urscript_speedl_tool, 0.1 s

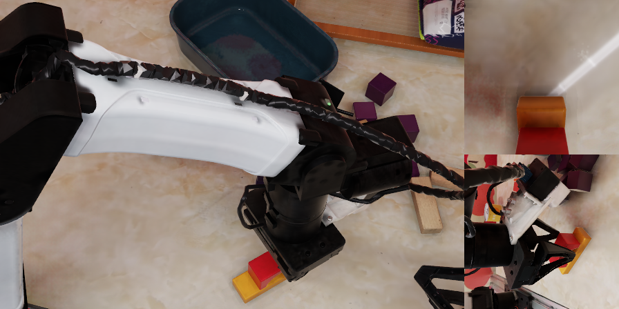R 190 535 198, -59 46 67, 49 86 -16, 44. L 64 653 287, 0 100 0, 52 0 -86, 47. Camera 699, 0 84 54, 100 0 0

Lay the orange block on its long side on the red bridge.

speedl(in_tool([0.000, 0.000, 0.000, 0.00, 0.00, 0.00]), a=5) # right
rq_move(134) # right
speedl(in_tool([-0.001, 0.000, -0.025, 0.00, 0.00, 0.00]), a=5) # left
rq_move(124) # left
